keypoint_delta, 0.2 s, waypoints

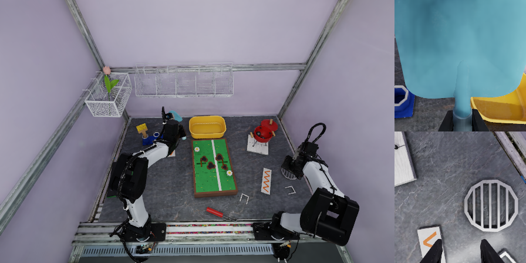R 477 789 407, 12 90 43, 84 14 -52, 37. L -110 718 627, 12 44 89, 94 -35 5, 19. Camera 877, -1 77 64, 100 1 0

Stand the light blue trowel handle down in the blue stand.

R525510503514514473508502478 L483483504452451520486433521
